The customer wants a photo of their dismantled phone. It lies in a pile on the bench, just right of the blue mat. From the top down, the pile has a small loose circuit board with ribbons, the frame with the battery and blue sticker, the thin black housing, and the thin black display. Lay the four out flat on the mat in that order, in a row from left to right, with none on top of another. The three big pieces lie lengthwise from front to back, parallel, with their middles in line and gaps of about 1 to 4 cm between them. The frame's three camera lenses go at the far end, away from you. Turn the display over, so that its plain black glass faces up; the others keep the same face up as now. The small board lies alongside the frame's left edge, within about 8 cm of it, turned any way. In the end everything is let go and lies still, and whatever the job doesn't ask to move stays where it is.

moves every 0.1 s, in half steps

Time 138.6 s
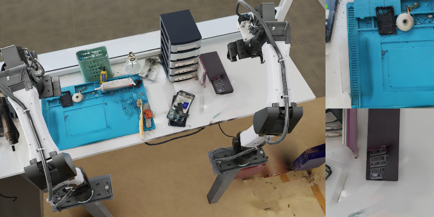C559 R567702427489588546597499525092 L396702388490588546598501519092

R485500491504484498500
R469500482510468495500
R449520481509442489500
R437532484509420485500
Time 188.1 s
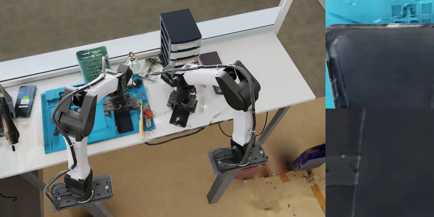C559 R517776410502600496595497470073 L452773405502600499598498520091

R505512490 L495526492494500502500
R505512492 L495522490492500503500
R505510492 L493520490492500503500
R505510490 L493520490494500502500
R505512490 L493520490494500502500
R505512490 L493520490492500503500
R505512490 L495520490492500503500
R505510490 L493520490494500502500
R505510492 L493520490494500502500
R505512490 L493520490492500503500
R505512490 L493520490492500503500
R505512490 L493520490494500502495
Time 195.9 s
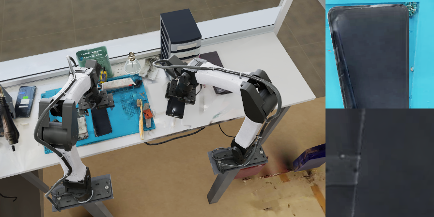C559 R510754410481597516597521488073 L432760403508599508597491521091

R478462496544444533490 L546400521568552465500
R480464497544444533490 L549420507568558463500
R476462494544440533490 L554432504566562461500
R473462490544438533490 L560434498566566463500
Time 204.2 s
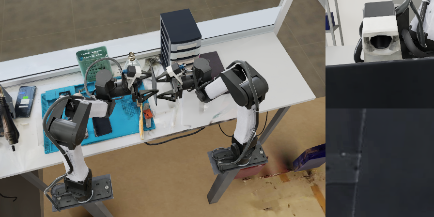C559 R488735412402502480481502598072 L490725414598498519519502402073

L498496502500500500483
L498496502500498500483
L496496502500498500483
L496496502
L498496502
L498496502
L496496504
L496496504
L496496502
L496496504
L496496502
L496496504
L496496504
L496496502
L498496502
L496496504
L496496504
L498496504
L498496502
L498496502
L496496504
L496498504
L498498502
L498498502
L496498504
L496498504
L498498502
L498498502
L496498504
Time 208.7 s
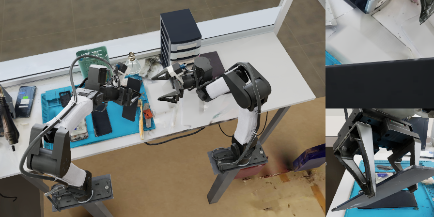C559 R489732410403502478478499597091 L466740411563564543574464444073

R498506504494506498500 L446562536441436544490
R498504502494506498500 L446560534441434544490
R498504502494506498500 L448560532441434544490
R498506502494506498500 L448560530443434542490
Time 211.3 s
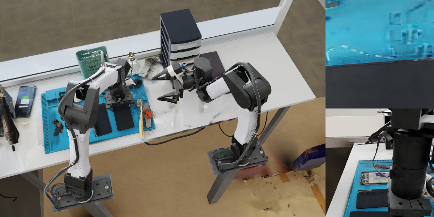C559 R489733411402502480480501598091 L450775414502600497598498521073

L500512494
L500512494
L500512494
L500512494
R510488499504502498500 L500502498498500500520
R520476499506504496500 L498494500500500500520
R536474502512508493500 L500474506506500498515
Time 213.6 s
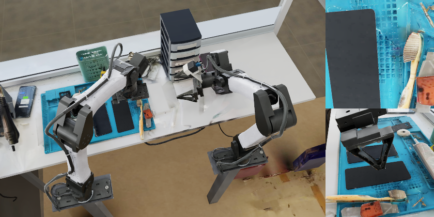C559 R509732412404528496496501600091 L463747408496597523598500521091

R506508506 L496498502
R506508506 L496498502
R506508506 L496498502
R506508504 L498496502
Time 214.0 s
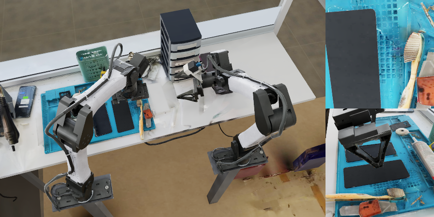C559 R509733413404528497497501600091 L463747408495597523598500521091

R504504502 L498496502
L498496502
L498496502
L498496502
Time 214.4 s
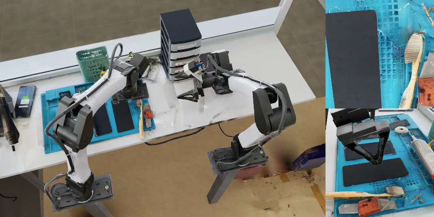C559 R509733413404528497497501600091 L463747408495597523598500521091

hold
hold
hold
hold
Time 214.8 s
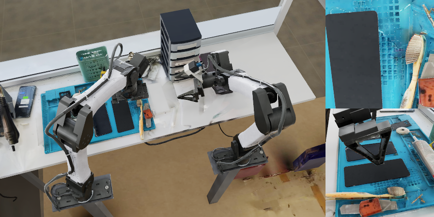C559 R509733413404528496497502600091 L463747408494597524598501521091

hold
hold
hold
hold
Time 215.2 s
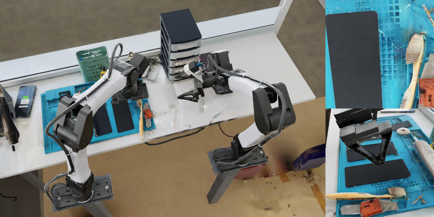C559 R509733413404527496496502600091 L463747408494597524598501521091

hold
hold
hold
hold
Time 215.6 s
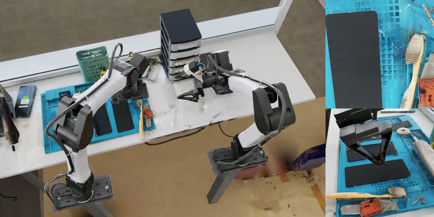C559 R509733413404527496496502600091 L463747408494597524598501521091

hold
hold
hold
hold
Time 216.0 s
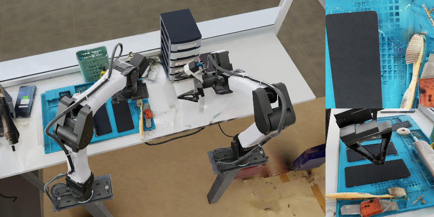C559 R509733413404527496496502600091 L463747408494597524598501521091

done
